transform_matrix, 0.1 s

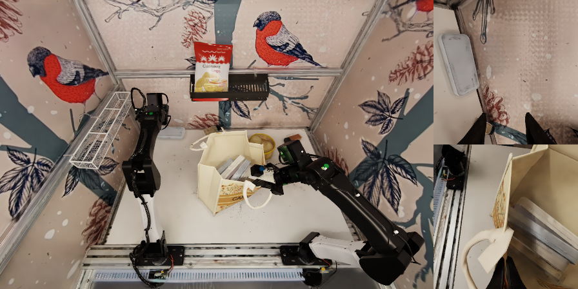R 189 -81 276, 11 70 -70, 99 -3 12, 5. L 611 347 270, 81 14 -57, 59 -16 79, 42. Camera -124 58 887, 64 1 -77, 0 -100 -1
right matrix: -0.066 0.992 0.106 0.189 0.710 -0.028 0.704 -0.081 0.701 0.121 -0.703 0.276; gripper: 0.005
left matrix: -0.023 0.586 0.810 0.611 0.977 -0.157 0.141 0.347 0.210 0.795 -0.570 0.270; gripper: 0.042

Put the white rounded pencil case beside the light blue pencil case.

right matrix: -0.066 0.992 0.106 0.189 0.710 -0.028 0.703 -0.081 0.701 0.122 -0.703 0.277; gripper: 0.000
left matrix: 0.154 0.577 0.802 0.566 0.933 -0.352 0.073 0.308 0.324 0.737 -0.592 0.308; gripper: 0.043
